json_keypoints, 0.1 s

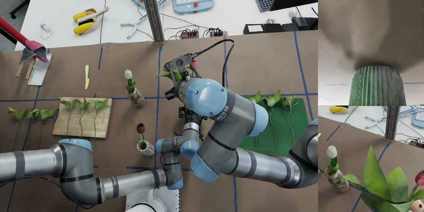R 471 -159 434, 48 22 -85, 42 -91 0, 5. L 537 -216 64, 86 -9 -51, 10 99 -1, 88. Camera 166 -193 1093, 33 15 -93, 3 -99 -15
{"right": {"points": [412.6, -186.2, 535.9, 465.2, -147.9, 434.3, 475.8, -170.6, 434.3]}, "left": {"points": [434.2, -204.8, 124.4, 542.5, -162.2, 63.1, 531.8, -269.4, 64.3]}}

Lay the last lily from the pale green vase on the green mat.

{"right": {"points": [469.9, -238.5, 517.0, 482.8, -208.6, 401.0, 489.7, -227.4, 398.7]}, "left": {"points": [424.9, -203.1, 135.5, 528.0, -159.7, 66.3, 517.4, -266.6, 66.8]}}
